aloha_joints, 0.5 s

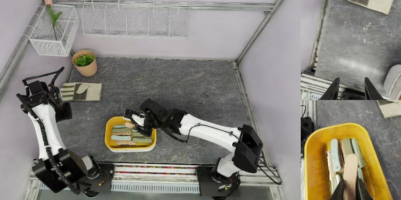R joints 61 94 72 -28 -12 -14, 183 102 174, 12 66 -74, 98 -19 -2, 23. L joints 32 73 69 -73 3 13, 215 427 192, 23 8 -97, 31 -95 0, 40. Camera -96 43 936, 48 -1 -88, 2 -100 2
[0.564, 1.268, 1.212, -1.268, 0.060, 0.234, 0.43, 1.066, 1.648, 1.260, -0.486, -0.216, -0.236, 0.24]

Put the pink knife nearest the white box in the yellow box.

[0.564, 1.268, 1.212, -1.268, 0.060, 0.234, 0.42, 1.119, 1.944, 1.414, -0.356, -0.346, -0.374, 0.05]
